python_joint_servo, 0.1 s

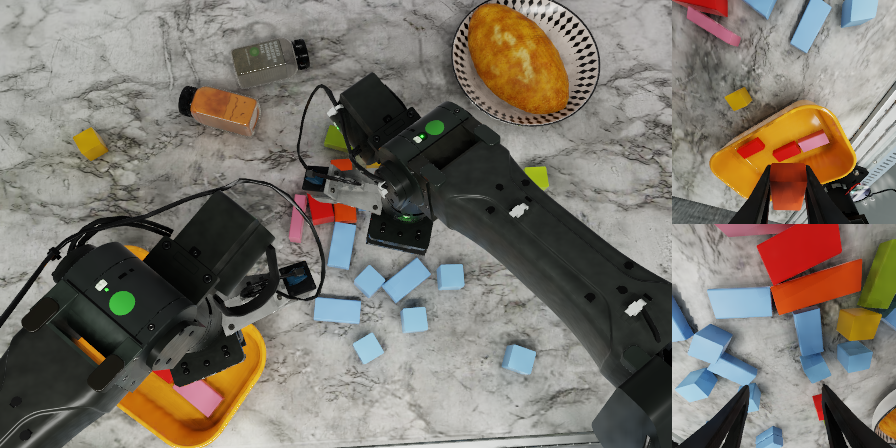R joints 34 115 94 -66 3 -41, 335 -91 79, 8 -2 -100, 96 -26 9, 62. L joints -41 89 78 -77 -1 29, 207 123 148, 4 -1 -100, -94 -33 -4, 28. Camera 152 -3 749, 25 -1 -97, -6 -100 0
right.servo_j([0.587, 2.002, 1.647, -1.147, 0.057, -0.712])
right.gripper.move(0.062)
left.servo_j([-0.721, 1.549, 1.363, -1.345, -0.013, 0.513])
left.gripper.move(0.028)

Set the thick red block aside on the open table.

right.servo_j([0.650, 2.162, 1.885, -1.287, 0.085, -0.806])
right.gripper.move(0.078)
left.servo_j([-0.662, 1.465, 1.270, -1.288, -0.042, 0.762])
left.gripper.move(0.000)
